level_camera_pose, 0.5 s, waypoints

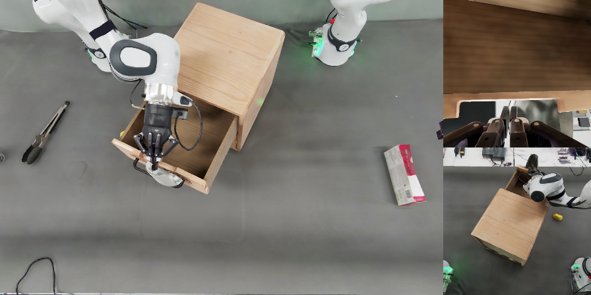R -215 718 209, -14 43 -89, 98 -4 -17, 7. Camera 1043, -3 94 34, 100 3 0
R446679302486543411598496483007

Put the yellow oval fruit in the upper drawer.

R446679303486544411598496483022
